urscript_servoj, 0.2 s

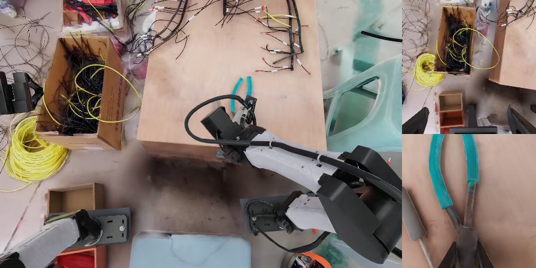R joints 39 89 36 -21 29 61, 265 -160 21, 50 -21 -84, -44 -90 -3, 22. L joints 12 77 98 -84 7 10, 273 309 312, 47 -2 -88, 0 -100 3, 92. Camera 51 -15 731, 28 -5 -96, -7 -100 3
servoj([0.6730, 1.5503, 0.6316, -0.3666, 0.5097, 1.0670]) # right
rq_move(193) # right
servoj([0.2074, 1.3390, 1.7095, -1.4747, 0.1303, 0.1810]) # left
rq_move(0) # left

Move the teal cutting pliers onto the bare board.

servoj([0.6800, 1.5403, 0.5940, -0.3729, 0.5718, 1.0759]) # right
rq_move(255) # right
